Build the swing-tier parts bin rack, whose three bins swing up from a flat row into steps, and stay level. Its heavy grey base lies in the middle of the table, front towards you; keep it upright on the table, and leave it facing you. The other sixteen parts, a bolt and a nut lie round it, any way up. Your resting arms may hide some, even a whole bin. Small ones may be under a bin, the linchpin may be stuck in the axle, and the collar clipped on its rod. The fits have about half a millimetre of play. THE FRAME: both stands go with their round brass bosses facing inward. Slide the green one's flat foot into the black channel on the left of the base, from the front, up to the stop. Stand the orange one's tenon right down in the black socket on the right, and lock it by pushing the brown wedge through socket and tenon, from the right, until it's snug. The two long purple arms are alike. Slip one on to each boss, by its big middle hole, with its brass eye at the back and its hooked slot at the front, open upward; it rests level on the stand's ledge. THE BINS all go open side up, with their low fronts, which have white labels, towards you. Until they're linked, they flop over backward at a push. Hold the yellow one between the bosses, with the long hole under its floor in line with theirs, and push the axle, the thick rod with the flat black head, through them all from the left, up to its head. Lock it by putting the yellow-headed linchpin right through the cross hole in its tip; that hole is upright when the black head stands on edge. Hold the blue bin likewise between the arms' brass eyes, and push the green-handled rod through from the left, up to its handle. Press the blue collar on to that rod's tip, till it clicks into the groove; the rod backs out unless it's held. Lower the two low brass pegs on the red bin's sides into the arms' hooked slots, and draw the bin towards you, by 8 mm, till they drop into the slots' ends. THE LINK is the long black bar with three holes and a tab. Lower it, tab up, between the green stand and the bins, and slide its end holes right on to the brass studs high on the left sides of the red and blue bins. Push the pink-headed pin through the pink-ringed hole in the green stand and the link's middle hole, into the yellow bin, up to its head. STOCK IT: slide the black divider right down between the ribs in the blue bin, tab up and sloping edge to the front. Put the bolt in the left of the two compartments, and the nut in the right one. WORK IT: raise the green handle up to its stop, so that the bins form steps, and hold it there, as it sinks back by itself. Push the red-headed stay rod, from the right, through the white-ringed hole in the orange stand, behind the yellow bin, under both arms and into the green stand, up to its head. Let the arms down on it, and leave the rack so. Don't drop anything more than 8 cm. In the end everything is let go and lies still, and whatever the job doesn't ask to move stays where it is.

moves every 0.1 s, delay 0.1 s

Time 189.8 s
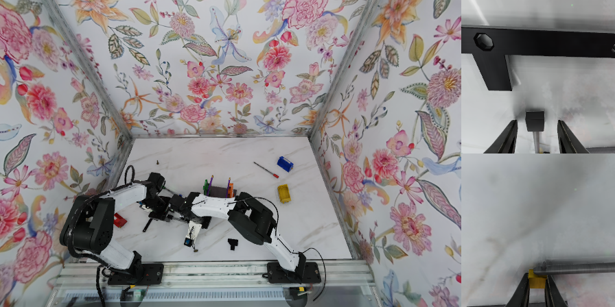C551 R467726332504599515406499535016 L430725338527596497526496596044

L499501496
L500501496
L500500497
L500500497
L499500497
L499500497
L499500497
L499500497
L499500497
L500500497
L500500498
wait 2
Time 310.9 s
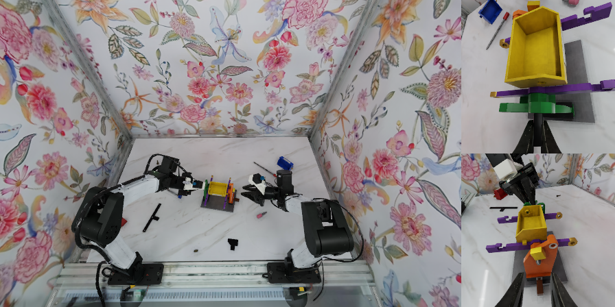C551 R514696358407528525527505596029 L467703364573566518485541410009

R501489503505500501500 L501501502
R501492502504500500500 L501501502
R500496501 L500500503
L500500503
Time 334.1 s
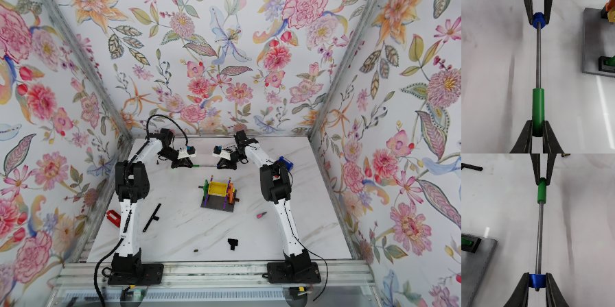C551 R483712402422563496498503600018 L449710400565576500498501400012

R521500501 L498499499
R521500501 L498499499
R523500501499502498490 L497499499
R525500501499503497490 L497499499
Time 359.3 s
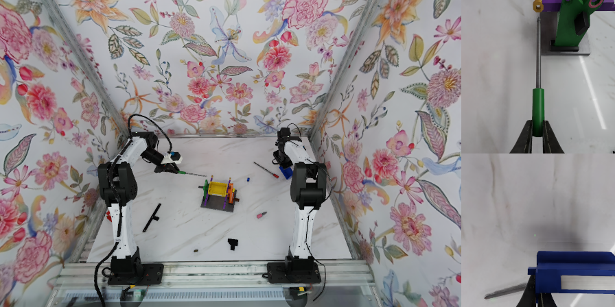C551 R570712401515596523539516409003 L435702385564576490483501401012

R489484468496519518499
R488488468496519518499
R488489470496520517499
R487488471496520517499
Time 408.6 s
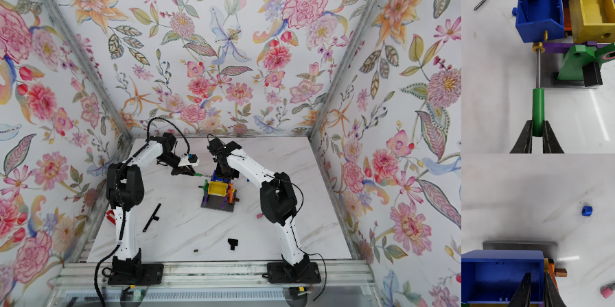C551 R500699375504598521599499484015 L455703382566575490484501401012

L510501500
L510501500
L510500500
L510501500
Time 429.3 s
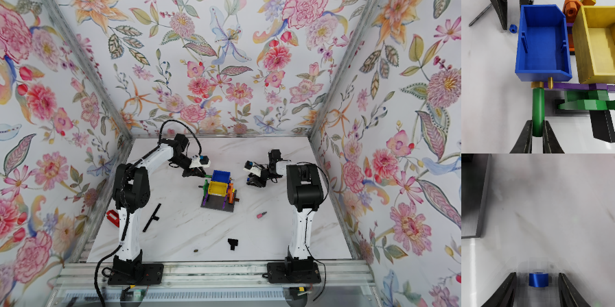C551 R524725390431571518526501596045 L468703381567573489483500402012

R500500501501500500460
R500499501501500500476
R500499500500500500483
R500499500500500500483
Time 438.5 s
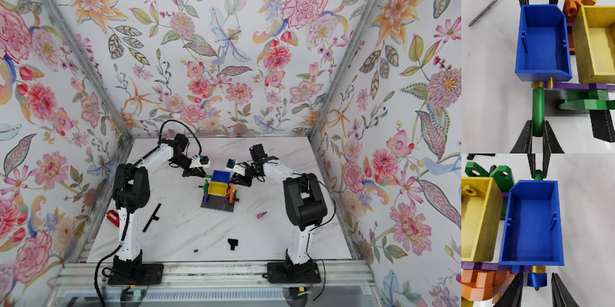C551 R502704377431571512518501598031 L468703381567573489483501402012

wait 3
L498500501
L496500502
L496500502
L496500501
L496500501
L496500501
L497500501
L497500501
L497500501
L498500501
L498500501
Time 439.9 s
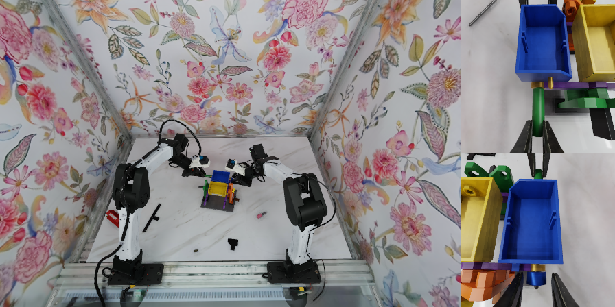C551 R502704377431571512518501598031 L468703381567574489482501402012

L498500501
L498501501
L498501501
hold
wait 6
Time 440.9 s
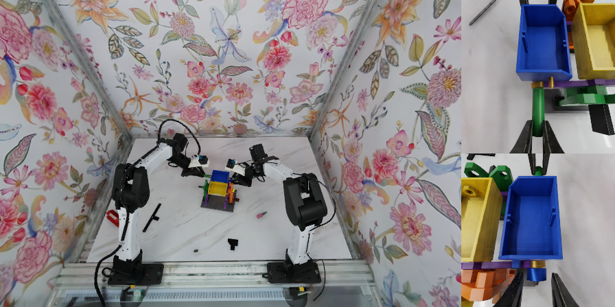C551 R502704377431571512518501598031 L467703381567574489482501402012

hold
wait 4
L500500500
L500500500500500500529
L500500500500500500529
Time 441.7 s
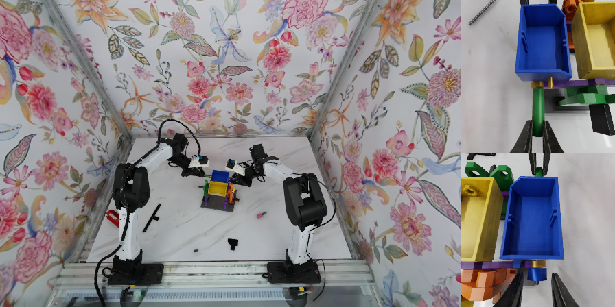C551 R503704377431571512518501598031 L467703381566574488482501402015

L500500500500500500523
hold
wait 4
R509488499 L498498500
R519477498499502500500 L496496501
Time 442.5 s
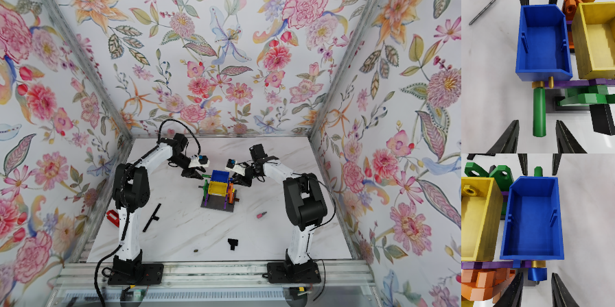C551 R503704377431571512518501598031 L467703381567574488482501402040

R526466497 L495493501
R524467497 L495494500
R527465495499507501500 L492491498
R528468491495513501500 L489487498
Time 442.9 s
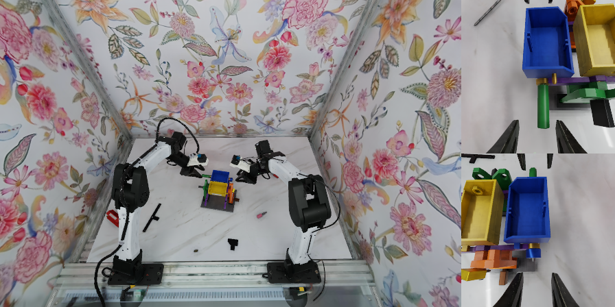C551 R509698377432572512521504598031 L465701382567574490483502402040

R532473490492519502500 L482479498498500502500
R534477490490523502500 L477475497496498503500
R534485487488524502500 L469487491492494509488
R533490487487525502500 L462501485488490514488
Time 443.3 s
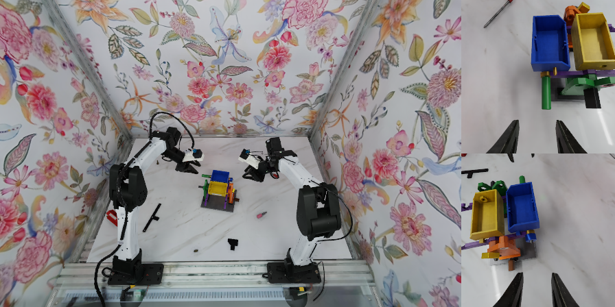C551 R518690376432571520537510592031 L460694384567574492484503401038

R534492488487526502500 L456513480486487519493
R534492488487526501500 L453515479486485521500
R533492488488527502500 L451511477487484523500
R532493487488527502500 L451504478489483523500
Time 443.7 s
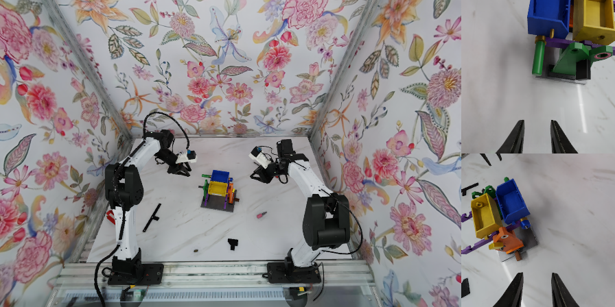C551 R526687373435572526555521580031 L450699381559580488494489401029

R532494485488527502500 L450500477490483523500
R532494486489527502500 L450501476490483524500
R523497489492519501500 L463499481493488518500
R522498489492519502500 L463500479493488519500
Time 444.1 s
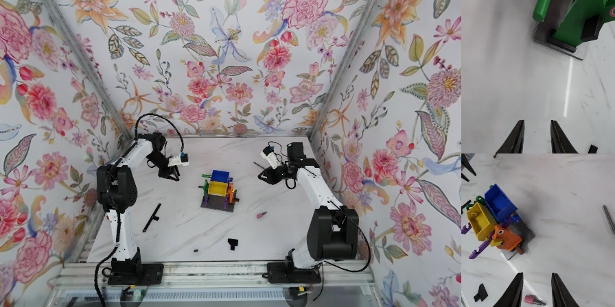C551 R535685370440573533573532561031 L437703377546588487513478403029

R523499488492521502500 L461500476492487520500
R521500489494517501500 L467497478494489517500
R522498488494519501500 L464495477494488518500
R523498487493520502500 L460496475493487519500
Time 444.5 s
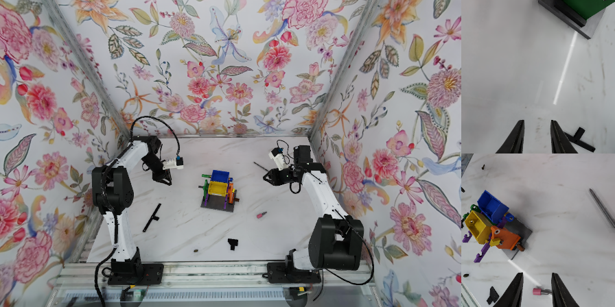C551 R541684366444573538581540543031 L426705372533593484529473408029

R520501488494517502500 L467495477494489516500
R521500487494519502500 L464495474494488518500
R521501486494521503500 L461495471493488520500
R518501488495518501500 L468494474494490517500
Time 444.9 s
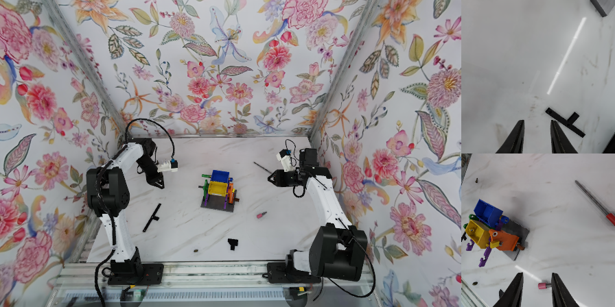C551 R546683364447574542585545528031 L418707368525595481541472413029

R520500488495519502500 L464492473494489519500
R521501488494520503500 L461493469493488520500
R519503488494518502500 L467492471494490518500
R513503492496512500500 L465491469494489519500
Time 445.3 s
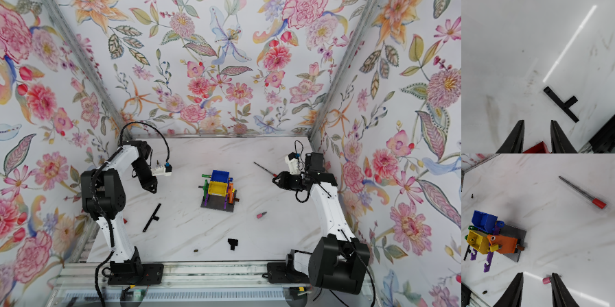C551 R550682360452574547586550510031 L410708362514596477553473420029

R508503495499506499500 L463490467493488521500
R507504497500504498500 L468490470494490519500
R506503497500503497500 L465489467494490520500
R506502498501503497500 L463489464493489522500
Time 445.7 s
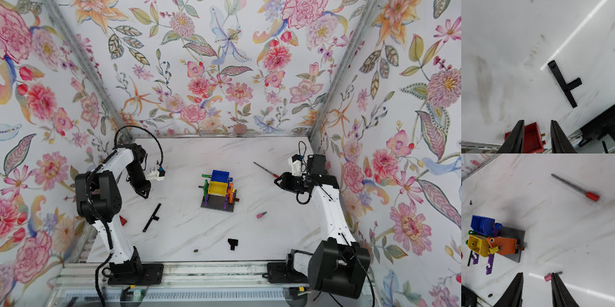C551 R552683359454575548585552501031 L400708354503596471566477429029

R506501498501502497500 L468488468494491519500
R506501498501502497500 L468487468494491520500
R506501498501502497500 L469487468494491520500
R506501498501502497500 L470487466494492519500
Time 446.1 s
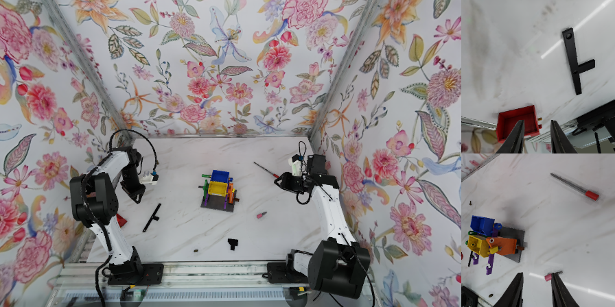C551 R552683358454575547585552500031 L392707347493594466576483437029

R506501498502502497500 L476486473495494516500
R506501499502502497500 L480490476496495514500
R506501499502502497500 L483494478496496513500
R506501499502502497500 L484496477496496512500
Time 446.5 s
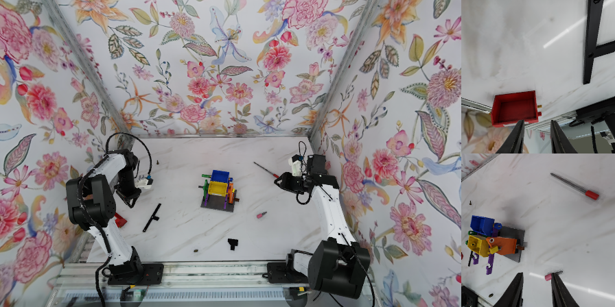C551 R552683358454575547585552500031 L387707342486591461581488443029

R506501499502502497500 L484496482498497512500
R506501498502502497500 L485495486499498512500
R505500499502502497500 L486495487500498511500
R504500501502501498500 L486495487500498511500
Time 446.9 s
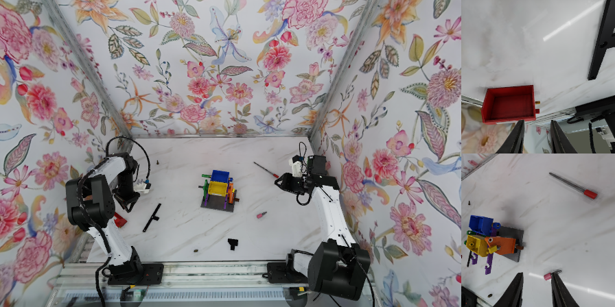C551 R553683358455575548586552499031 L385709338483589457584490446029

R503500502 L486495487500498511500
R503500502 L487494489500499510500
R503500502 L489493491500500509500
R503500502 L490491492500500508500
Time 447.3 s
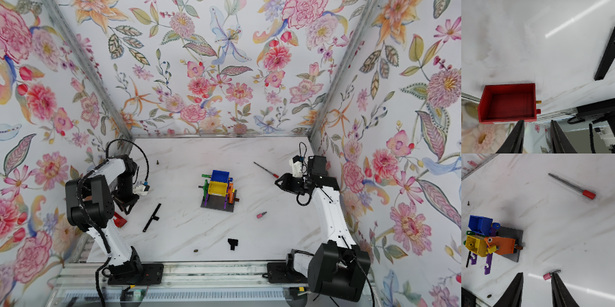C551 R553683357455575548586551499031 L383710336481588456585493448029

R503500502 L491491492500500507500
R503500502 L492491492500500507500
R502501501 L492491492500500506500
L493491492500500506500
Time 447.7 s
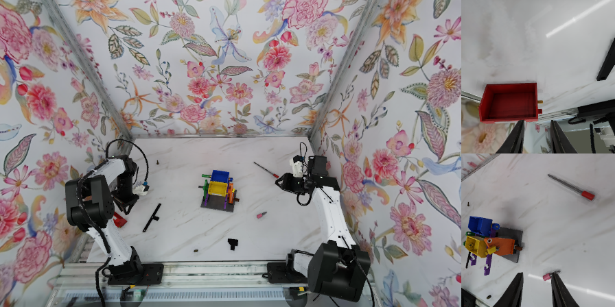C551 R553683358456575549586551499031 L383710336480588456585494448029

L493491492500500506500
L493491492500501506500
L493491492500501506500
L493491492500501506500
L493491492500501506500
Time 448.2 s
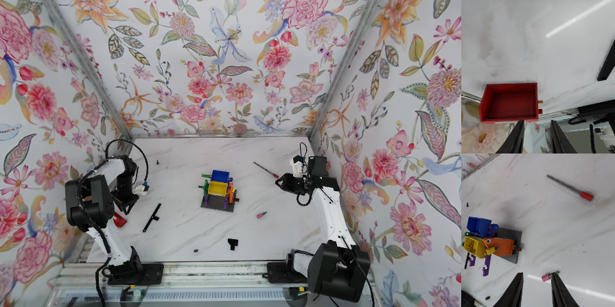C551 R554683358456575549586551499031 L383710336480588456585494448029

L493491492500501506500
L494491494500500506500
L495493494500500505500
L495494494499500504500
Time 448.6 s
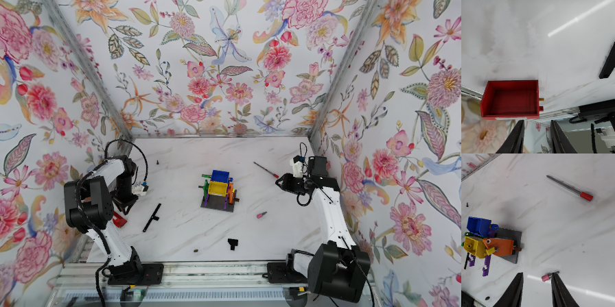C551 R554683358456575549586551499031 L382709335478588457585496448029

L496494494499500504500
L496494495499500504500
L496494495499500504500
L496494495499500504500
L496494495499500504500
L496494495499500504500
L496494495499501503500
L498495495
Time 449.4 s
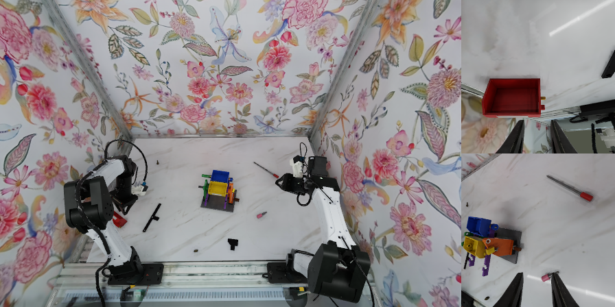C551 R554683358456575549586550499031 L381709335476587457586498448029

L499497495
L500499495
L500499496
L500499496
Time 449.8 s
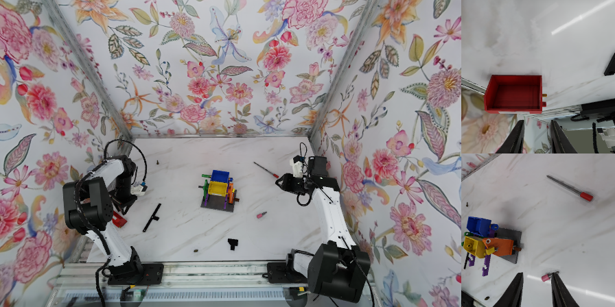C551 R554683358456575549586550499031 L381708335475587457585499448029

L500499497
L501499497
L500505495
L499510493
L498515493
L497518496
L495518499
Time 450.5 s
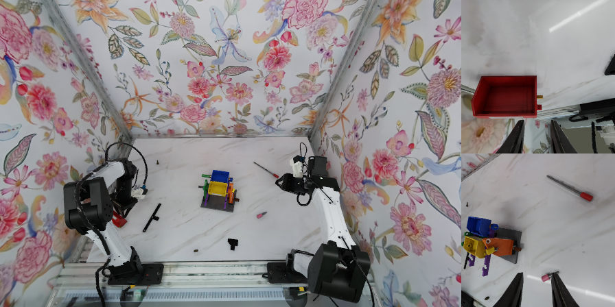C551 R554683358456575549586550499031 L381711332476586455586497448029

L495518499
L495516500
L496515500
L496513501
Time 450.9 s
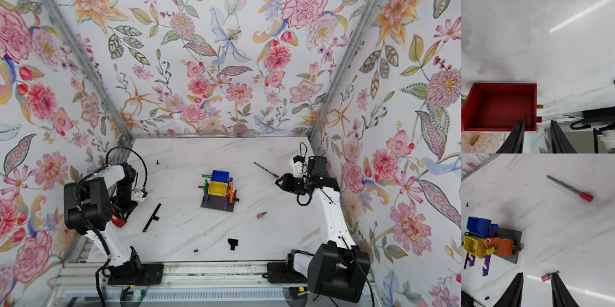C551 R554683358456575549586550499031 L380715330476586455586498449029

L496513500
L496513500
L497514499
L497512500
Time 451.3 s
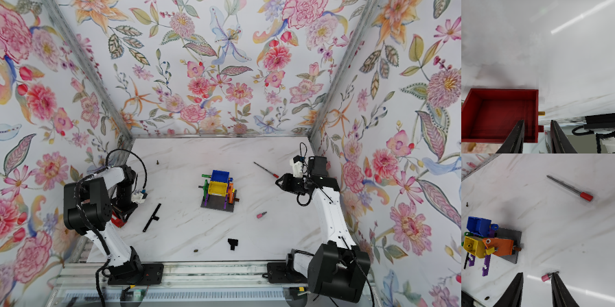C551 R554683358456575549586550499031 L379717330475587456586499449029

L498509500
L498508500
L499507500
L499507499
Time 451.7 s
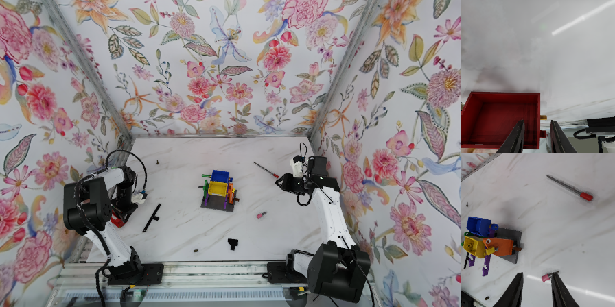C551 R554683358456575549586550499031 L379718330475587457586500449029

L499506499
L499506499
L499506499
L499506499
L500506498
L500506498
L500505498
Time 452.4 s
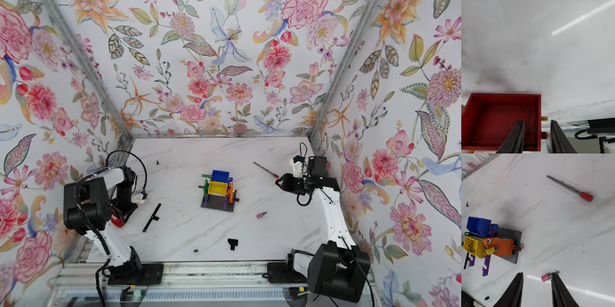C551 R554683358456575549586550499031 L379719330475587457586499448029

L500504499
L500504499
L500503499
hold
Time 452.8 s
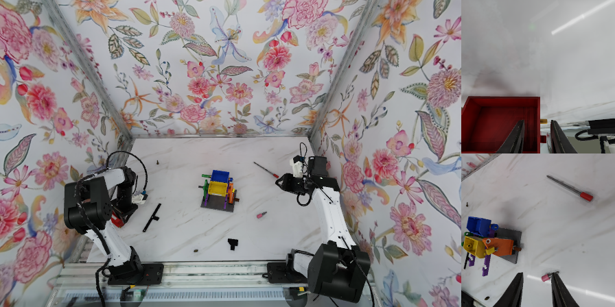C551 R554683358456575549586550499031 L379720330475587457585499448029

hold
hold
hold
L500500500500500500471
L500500500500500500471
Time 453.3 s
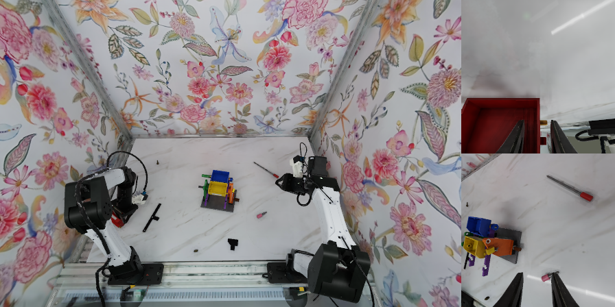C551 R554683358456575549586550499031 L379720330475586456585498448020

L500500500500500500489
hold
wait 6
L502478503501500501498
L503456506502501502498
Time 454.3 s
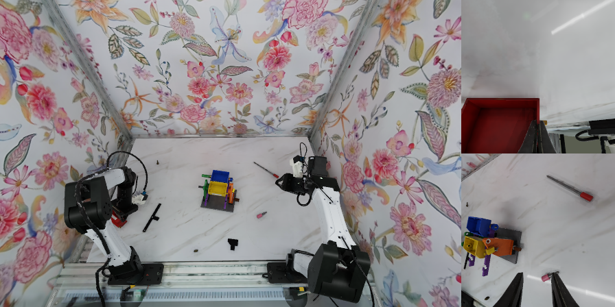C551 R554683358456575549586550499031 L379720330475586456585498448002

L511455518508502506498
L518460529515502511498
L528474532519502513498
L530484534521501513498
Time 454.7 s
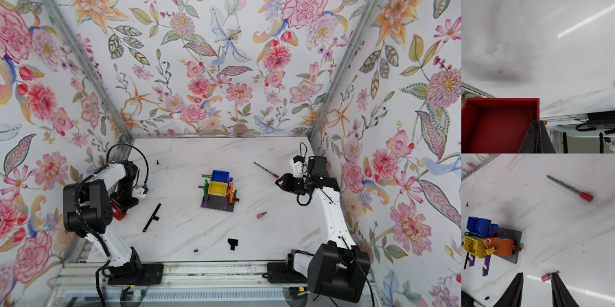C551 R554683358456575549586550499031 L380712335471588462584505446002

L519487528518498510498
L519485530521497509498
L522483533524497509498
L520482531523498508498
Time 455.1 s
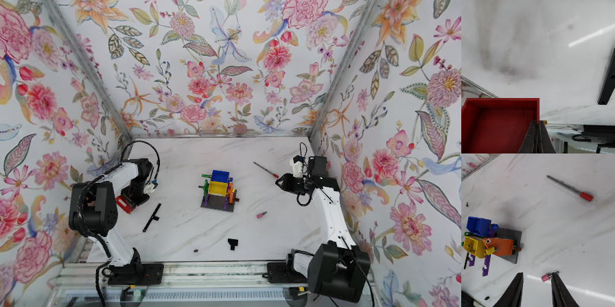C551 R554683358456575549586550499031 L389710342462588474581518444002

L527480534525499506498
L528478534527498505498
L526478532525497504498
L530475533527498502498
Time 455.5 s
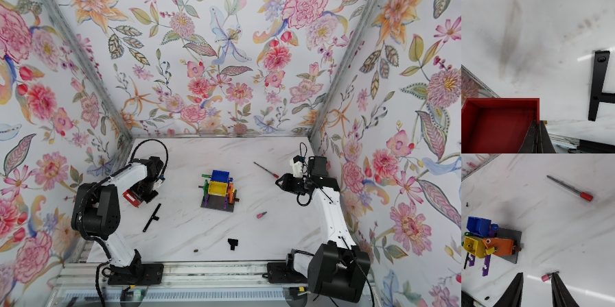C551 R554683358456575549586550499031 L398709349455589490578533447002

L533474533528497500498
L531474531527497500498
L536472530528498498498
L538470529528497497498
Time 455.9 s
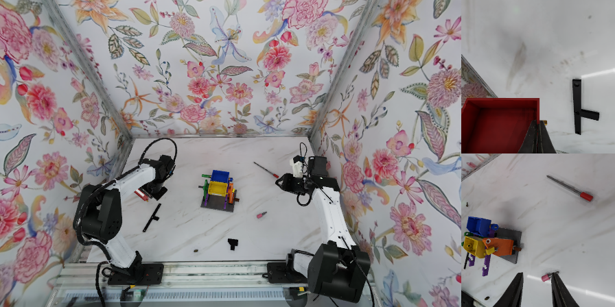C551 R554683358456575549586550499031 L406707354454589504577542452002

L536470527527497496498
L539468525527497494498
L541467524528497493498
L539467522527497492498
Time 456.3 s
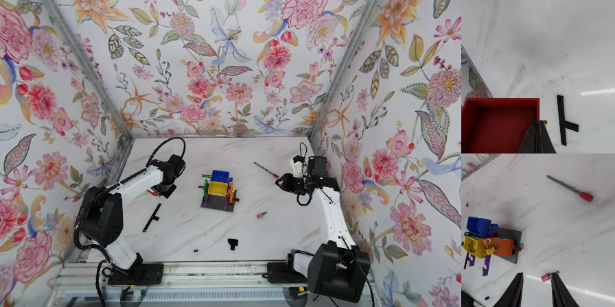C551 R554683358456575549586550499031 L418703359455587520577549460002

L542466520527498490498
L543464519527497489498
L542464517526497489498
L545463515526497487498
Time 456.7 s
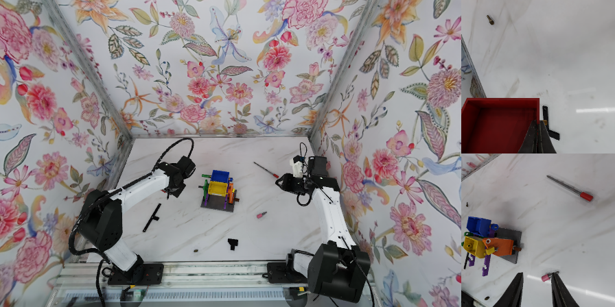C551 R554683358456575549586550499031 L429700362460585533579551466002

L545462512526497485498
L542461511525497485498
L544459509525497483498
L546458507524497482498
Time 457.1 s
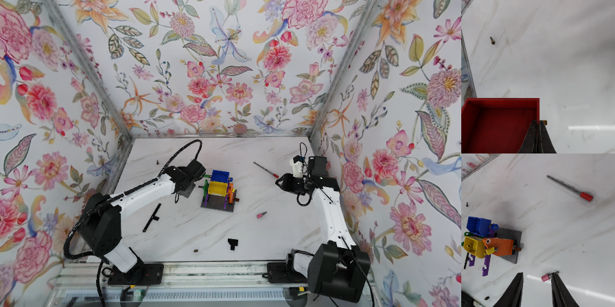C551 R554683358456575549586550499031 L442696362468582547583548473002

L544459506523497482498
L545457503523498480498
L545456500522497478498
L542456499521497479498
